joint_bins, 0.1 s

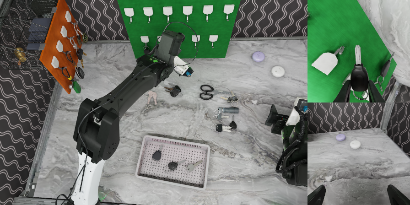R joints -2 90 14 57 6 5, 364 -343 88, 93 -16 -33, -18 -98 -4, 90. L joints -30 129 111 -22 -26 110, 572 74 162, 81 7 -58, -49 62 -61, 25. Camera -3 -1 868, 44 13 -89, 7 -99 -11

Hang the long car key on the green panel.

128 128 128 128 128 128 255 128 128 128 128 128 128 60
